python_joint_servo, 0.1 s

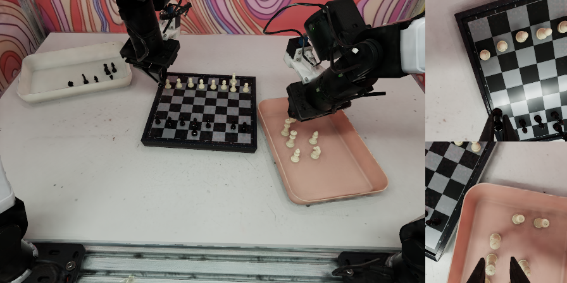R joints 27 77 44 -26 3 5, 291 -166 87, 48 18 -86, 36 -93 0, 23. L joints -27 111 89 -55 -3 -7, 377 123 98, 21 -5 -98, -32 -95 -2, 7. Camera -141 -8 483, 66 2 -75, 3 -100 0
right.servo_j([0.478, 1.351, 0.767, -0.454, 0.054, 0.081])
right.gripper.move(0.023)
left.servo_j([-0.469, 1.934, 1.555, -0.968, -0.051, -0.130])
left.gripper.move(0.007)

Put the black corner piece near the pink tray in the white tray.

right.servo_j([0.511, 1.441, 0.815, -0.446, 0.115, 0.195])
right.gripper.move(0.024)
left.servo_j([-0.259, 1.949, 1.610, -0.964, 0.001, 0.028])
left.gripper.move(0.003)
